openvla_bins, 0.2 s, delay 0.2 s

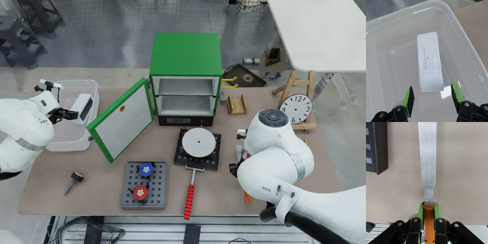R 219 198 825, 2 61 80, 100 -2 -1, 19. L -465 -39 952, 13 -7 99, 97 20 -12, 65. Camera 867, -1 -56 -83

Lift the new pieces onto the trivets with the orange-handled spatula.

130 113 140 129 128 128 0 128 128 128 128 128 128 192
